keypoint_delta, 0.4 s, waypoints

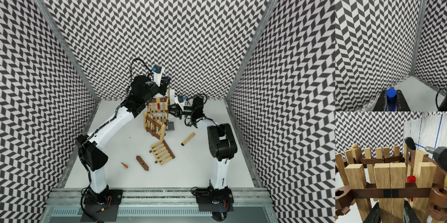R -6 644 547, -99 0 11, 11 0 99, 25. L -2 444 586, 66 0 76, 76 0 -66, 11. Camera 887, -1 77 63, 100 1 0

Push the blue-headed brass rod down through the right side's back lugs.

R500505499503500525497500476 L500500500492500507508500493
